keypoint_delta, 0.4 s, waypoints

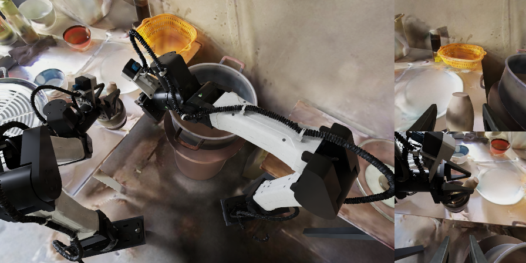R -131 509 331, -73 59 35, 44 1 90, 23. L -254 586 414, 39 11 91, 92 -3 -39, 55. Camera 727, 5 91 42, 100 -5 0

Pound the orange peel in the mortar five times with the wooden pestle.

R475518544466473429504525498 L474471422491532504479546494
